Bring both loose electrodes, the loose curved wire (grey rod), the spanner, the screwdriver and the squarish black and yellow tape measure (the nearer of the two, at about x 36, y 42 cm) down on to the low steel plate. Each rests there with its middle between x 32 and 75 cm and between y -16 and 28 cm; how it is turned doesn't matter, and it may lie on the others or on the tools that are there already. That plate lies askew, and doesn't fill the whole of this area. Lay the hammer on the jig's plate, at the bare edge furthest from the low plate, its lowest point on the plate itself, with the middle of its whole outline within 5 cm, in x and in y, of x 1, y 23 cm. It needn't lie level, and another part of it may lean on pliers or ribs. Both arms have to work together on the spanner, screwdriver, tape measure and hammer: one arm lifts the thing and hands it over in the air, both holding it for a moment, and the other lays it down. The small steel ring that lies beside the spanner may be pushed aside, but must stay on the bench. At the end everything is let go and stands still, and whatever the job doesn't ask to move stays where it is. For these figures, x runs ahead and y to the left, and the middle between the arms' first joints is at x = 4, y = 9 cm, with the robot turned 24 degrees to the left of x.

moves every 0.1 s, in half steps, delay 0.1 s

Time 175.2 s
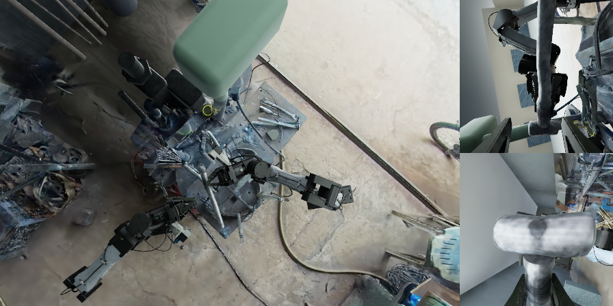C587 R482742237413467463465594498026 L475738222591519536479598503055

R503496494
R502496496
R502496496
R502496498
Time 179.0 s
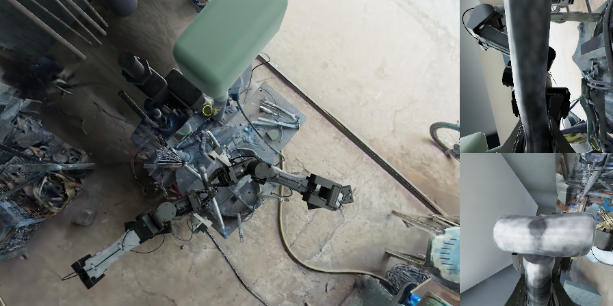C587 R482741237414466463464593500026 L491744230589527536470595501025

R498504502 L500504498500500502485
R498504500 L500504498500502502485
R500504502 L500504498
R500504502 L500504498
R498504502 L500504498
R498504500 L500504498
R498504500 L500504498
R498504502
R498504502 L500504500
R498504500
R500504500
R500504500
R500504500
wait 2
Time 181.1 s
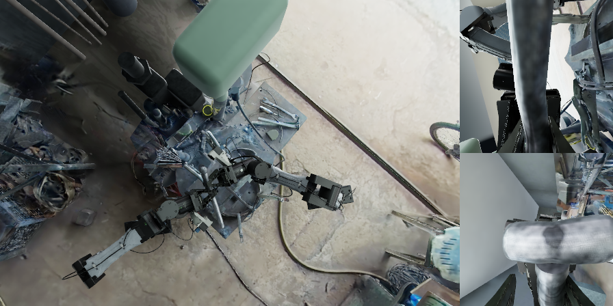C587 R482741237413466463465594495050 L491748230588533535465594501025

R513508509508504503500 L498476498503498490490
R527516517508504501500 L498480498501498492490
R535524517510504497500 L487486491496496498490
R541530518515506491500 L473494485492494503490
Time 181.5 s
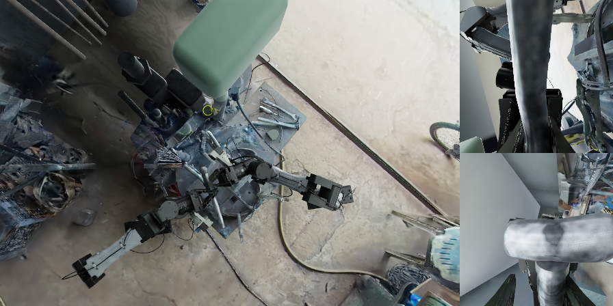C587 R484741237414465464464593496050 L492747229588531535466594501025

R547528514530510481500 L470514473482488520490
R553522509545514474500 L475532468475484534490
R568520502565518468500 L483526466472480538490
R574528501580520463500 L488506473475476536490
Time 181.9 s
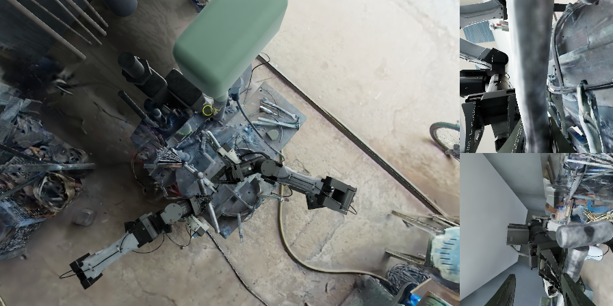C587 R491742240406486468482598508050 L485760221576558531444582484025

R582534506590520462500 L488506475472472538490
R581530511598518465500 L486516473470470539490
R578528521600518465500 L487520469470470541490
R573518531602518465500 L485522464468470543490
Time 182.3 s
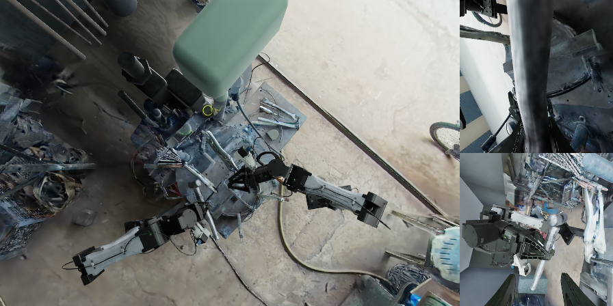C587 R506747238406526476514590542050 L480768212551583523425556464025

R573506539602518463500 L486522461466470543490
R576504545598518459500 L486524457466468543490
R578504545597518455500 L486526451464470543490
R580506550593520450500 L487526449462470545490
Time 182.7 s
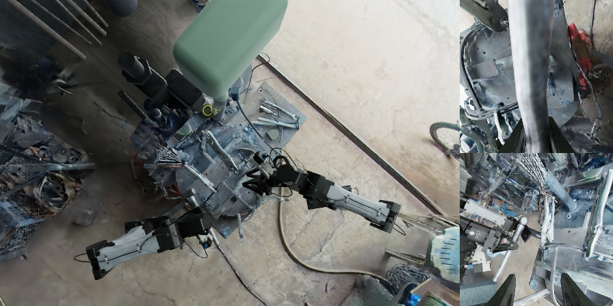C587 R521746242415552502538558572050 L475774204520597510419523446025

R578504551587518452500 L492550461473478534490
R574502551581518453500 L499574472482486524490
R562504544566516458500 L497604488491494515490
R551504537554512463500 L486632499496500518490
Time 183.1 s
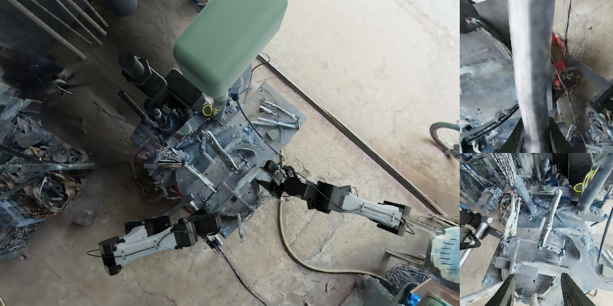C587 R533744247429563532553519582050 L476784200509600502422508438025

R531508529537508473500 L488632501495498516490
R516510520524502482500 L490620501495496512490
R507514509513498485500 L492586497491494509490
R504518502507496487500 L489560493489492511490
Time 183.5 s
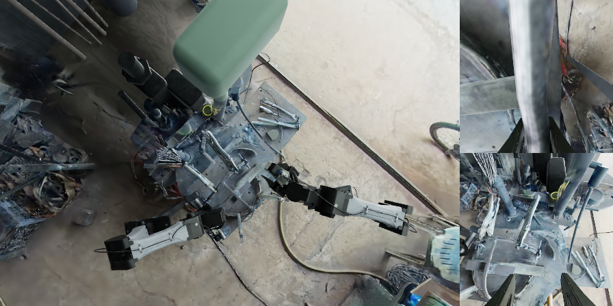C587 R537743251435562544558504581050 L478804201507600501422506438025

R502518498505496488500 L489538493489494509490
R500518496503494488500 L489528493491494507490
R498518496503494490500 L486520495493496507490
R496514498501496492500 L484516497495496508490
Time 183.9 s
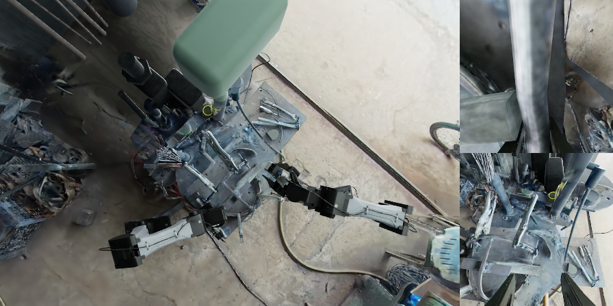C587 R537744251436563544558500582050 L478807200507600499423505437025

R496512498 L484516497495496508490
R496512500 L484514497495496508490
R496506500 L484514497495496508490
L486512497495498508490
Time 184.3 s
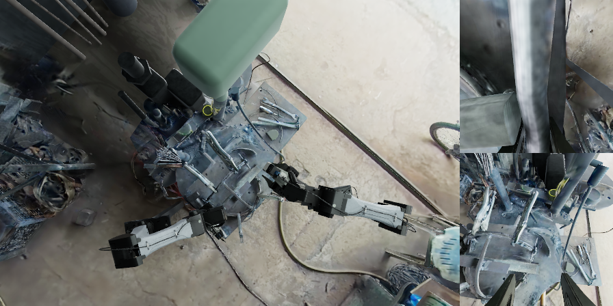C587 R537745251438565544557499582050 L478808200506600499423504436025

L490508497495498506490
L492504497
L496500498
L496500498
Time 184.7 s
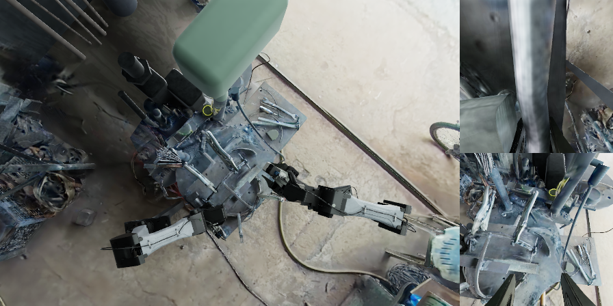C587 R537745251438565544557499582050 L477809200505600498424502435025

hold
L498500500500502502519
L498500500500502500519
L500500500500500500514
